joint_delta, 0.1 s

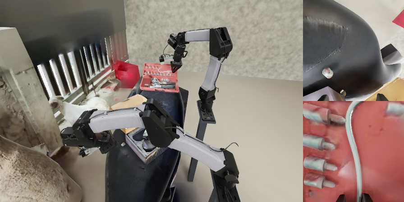R joints -50 84 72 -60 1 -59, 207 -472 155, 20 -22 -96, 13 -96 25, 21. L joints -1 149 135 -82 46 -34, 474 100 62, -10 -71 -70, 61 -60 52, 56. Camera 235 607 625, 9 -82 -56, -99 -11 0

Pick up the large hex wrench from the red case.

R504501492521520509499 L500500500500500500501
